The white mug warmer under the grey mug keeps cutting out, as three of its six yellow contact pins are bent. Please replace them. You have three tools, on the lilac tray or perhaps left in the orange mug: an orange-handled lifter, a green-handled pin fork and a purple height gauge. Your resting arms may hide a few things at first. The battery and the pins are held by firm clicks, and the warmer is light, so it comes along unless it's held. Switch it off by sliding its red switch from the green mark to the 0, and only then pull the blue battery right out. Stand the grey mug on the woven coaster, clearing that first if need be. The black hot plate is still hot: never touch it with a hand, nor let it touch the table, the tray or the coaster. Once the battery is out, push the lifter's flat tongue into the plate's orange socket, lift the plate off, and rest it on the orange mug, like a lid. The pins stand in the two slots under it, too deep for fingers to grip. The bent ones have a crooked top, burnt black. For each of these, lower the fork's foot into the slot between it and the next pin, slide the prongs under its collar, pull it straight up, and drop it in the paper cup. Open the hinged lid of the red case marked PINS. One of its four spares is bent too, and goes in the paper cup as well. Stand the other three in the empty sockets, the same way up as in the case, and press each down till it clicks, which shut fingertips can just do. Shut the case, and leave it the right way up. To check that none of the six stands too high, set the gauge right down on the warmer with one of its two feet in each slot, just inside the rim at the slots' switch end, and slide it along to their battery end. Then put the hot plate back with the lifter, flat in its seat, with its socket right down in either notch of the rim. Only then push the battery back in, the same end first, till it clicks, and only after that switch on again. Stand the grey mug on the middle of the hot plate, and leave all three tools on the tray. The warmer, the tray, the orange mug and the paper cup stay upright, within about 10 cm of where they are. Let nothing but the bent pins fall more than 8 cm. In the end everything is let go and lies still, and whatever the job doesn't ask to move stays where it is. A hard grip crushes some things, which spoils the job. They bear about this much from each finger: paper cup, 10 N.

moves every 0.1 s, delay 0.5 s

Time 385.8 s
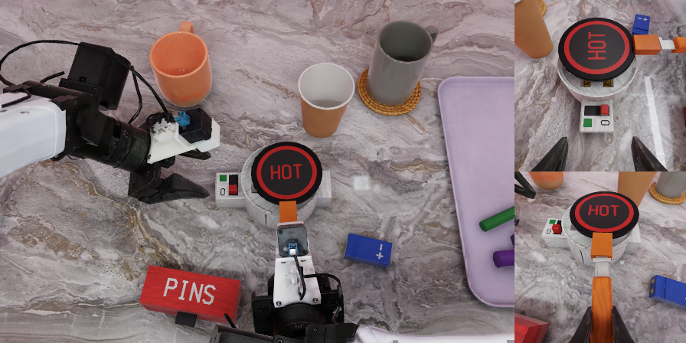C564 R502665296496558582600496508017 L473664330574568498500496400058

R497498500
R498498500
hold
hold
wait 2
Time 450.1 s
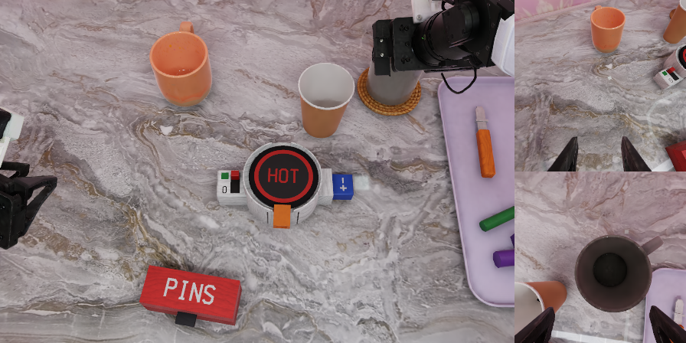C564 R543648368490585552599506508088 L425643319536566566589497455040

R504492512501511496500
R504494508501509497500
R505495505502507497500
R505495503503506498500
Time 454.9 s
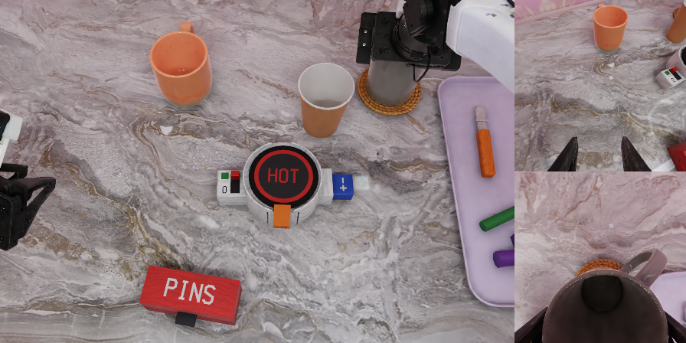C564 R544658377506587549599500488093 L425643319534566567590498456040

R499487500
R499475499
R500464482500496500490
R501453469503493500490
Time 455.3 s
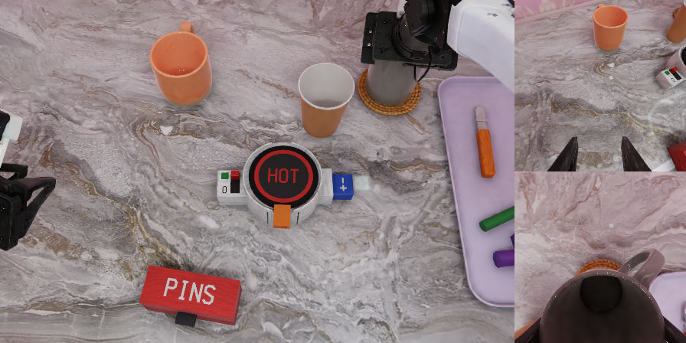C564 R544658377506587549599500487082 L425643319534566567590498456040

R498449460505490501490
R494445457507489501490
R490447464510489501490
R488459477509491501490
R482470477507491501490
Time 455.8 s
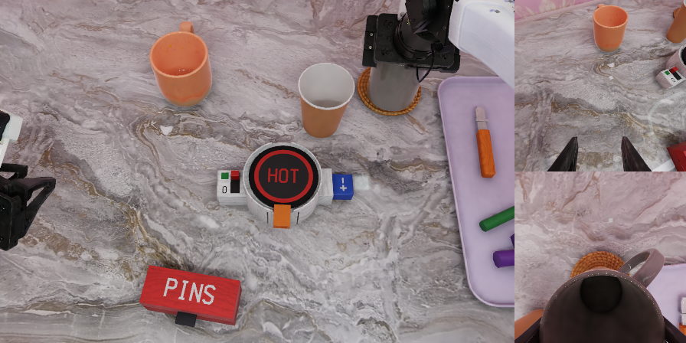C564 R545657373506589544599499489082 L425643319534566567590498456040

R477475476507491501490
R472476470507490501490
R476472478508492502490
R476470481510493502490
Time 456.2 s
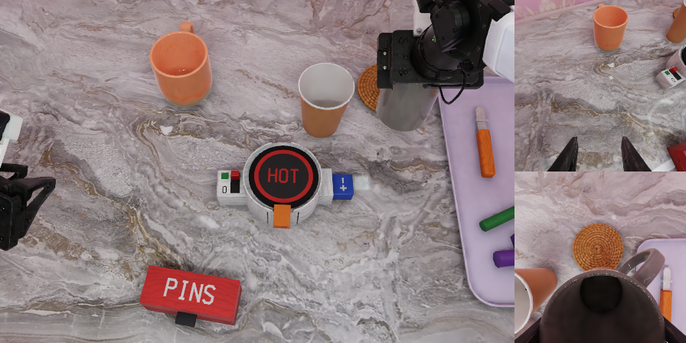C564 R545648358501590544600499498082 L425643319534566567590498456040

R475472480509493502490
R474475474509493502490
R477475481509494502490
R478475480509496502490
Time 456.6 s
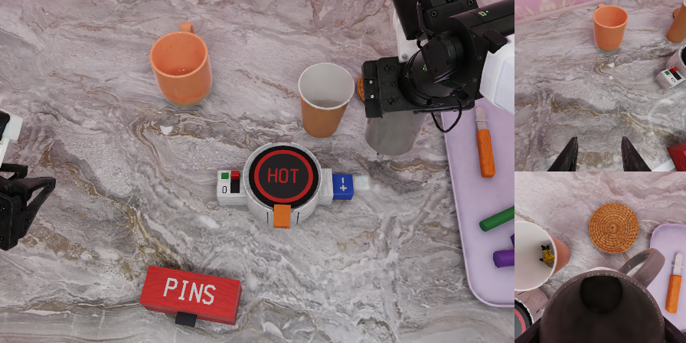C564 R538647348497591542600499509082 L425643319534566567590498456040

R478475480509496502490
R476477475508496502490
R480477480508496503490
R480477480507497503490
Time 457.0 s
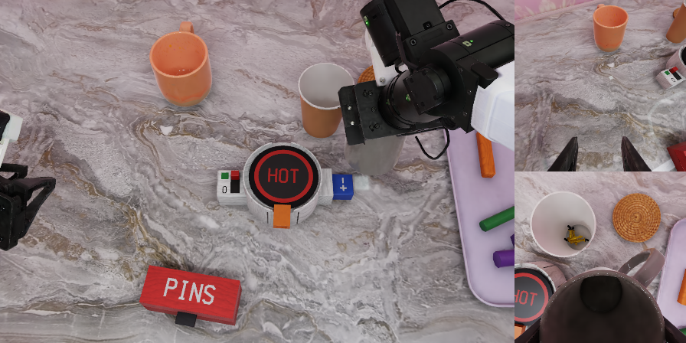C564 R530645338492590542598499520082 L425643319534566567590498456040

R481478480508497502490
R481479479508497502490
R481479480507497503490
R489479489507500503490
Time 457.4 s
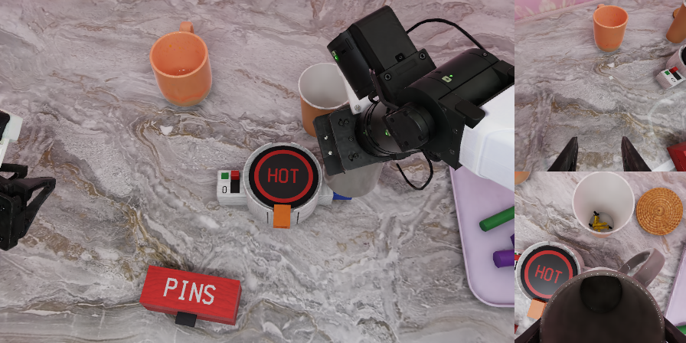C564 R522644329488590542596499529082 L425643319534566567590498456040

R492479494507501503490
R493479496508502503490
R494479497508501503490
R493478497508501503490
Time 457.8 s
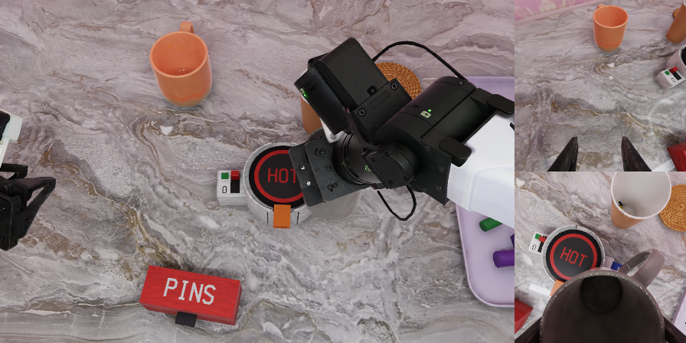C564 R515643320485590541593499537082 L425643319534566567590498456040

R494479498508501503490
R495479499508502503490
R495479499508501504490
R495478499508501504490
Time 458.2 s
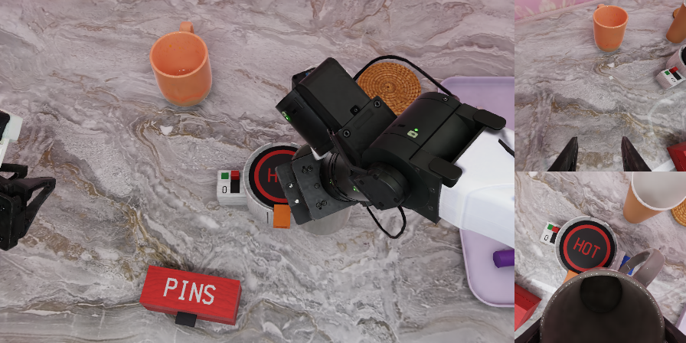C564 R512643316484590540592499539082 L425643319534566567590498456040

R497478501508502504490
R498479503507502504490
R500480505507503504490
R500480506507503503490
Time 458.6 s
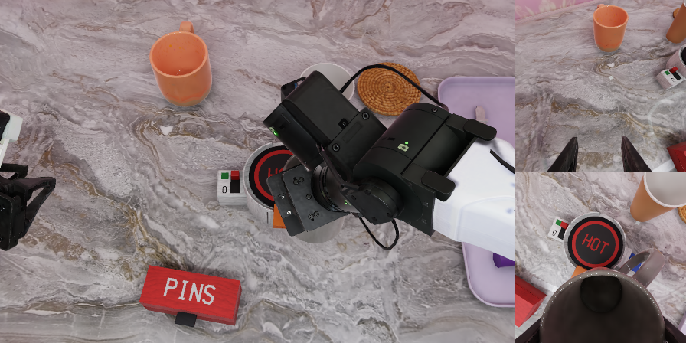C564 R510643313484590540591498542082 L425643319534566567590498456040

R500480506507503504490
R500480506508503504490
R499481506507502504490
R498485506506502503490
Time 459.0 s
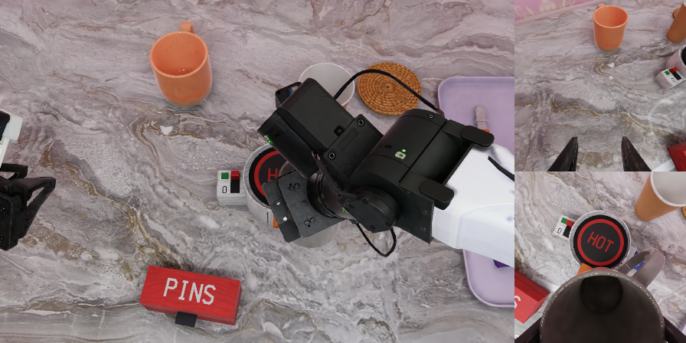C564 R509642312483590540590498543082 L425643319534566567590498456040

R496491505504501502490
R495495504
R495496504
R496497504
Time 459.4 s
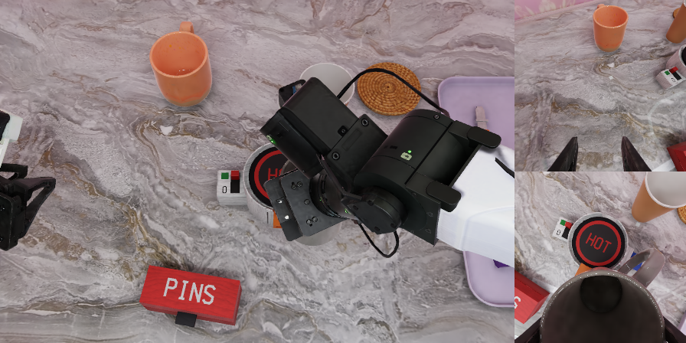C564 R509640312483589542591498541082 L425643319534566567590498456040

R497498503
R498500501
hold
R500502500
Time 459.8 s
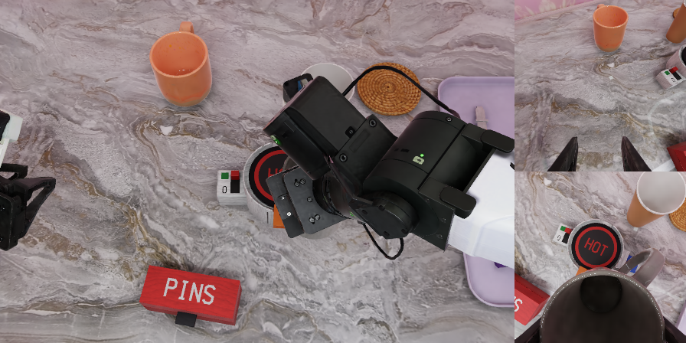C564 R509638312482587545592497540082 L425643319534566567590498456040

R500502500
R500502500
hold
hold
